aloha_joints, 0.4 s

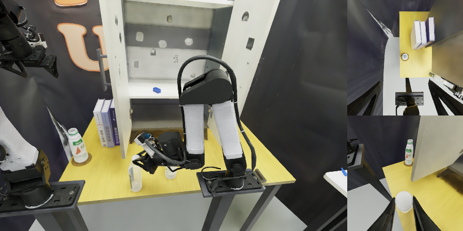R joints 73 114 14 76 11 4, 132 32 204, 43 81 -40, 89 -46 0, 32. L joints 14 78 98 -85 7 12, 272 357 494, 45 -1 -89, 0 -100 2, 92. Camera -320 -18 683, 84 -15 -52, -14 -99 7
[0.237, 1.354, 1.716, -1.489, 0.128, 0.208, 1.00, 1.277, 1.991, 0.246, 1.326, 0.183, 0.071, 0.34]

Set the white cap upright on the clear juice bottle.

[0.237, 1.354, 1.716, -1.489, 0.128, 0.208, 1.00, 1.267, 2.111, 0.307, 1.388, 0.177, 0.070, 0.00]
